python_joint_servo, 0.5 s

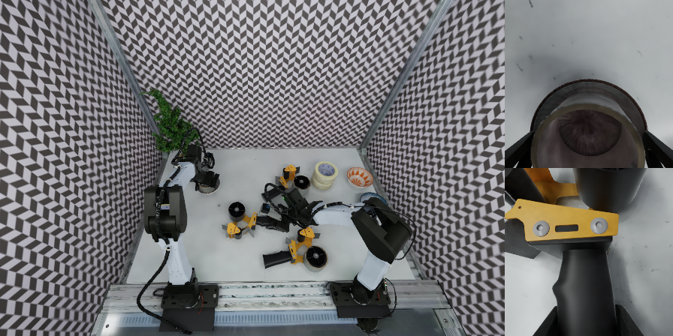R joints 38 103 51 -3 -26 -34, 269 6 33, 11 67 -74, 99 -16 1, 46. L joints 1 113 87 -41 7 17, 464 291 80, 37 -12 -92, -30 -95 0, 95. Camera -115 77 881, 63 0 -78, -1 -100 -1
right.servo_j([0.672, 1.800, 0.884, -0.045, -0.462, -0.592])
right.gripper.move(0.046)
left.servo_j([0.014, 1.980, 1.514, -0.710, 0.123, 0.295])
left.gripper.move(0.095)

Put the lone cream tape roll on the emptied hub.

right.gripper.move(0.042)
left.servo_j([0.031, 1.887, 1.582, -0.865, 0.110, 0.276])
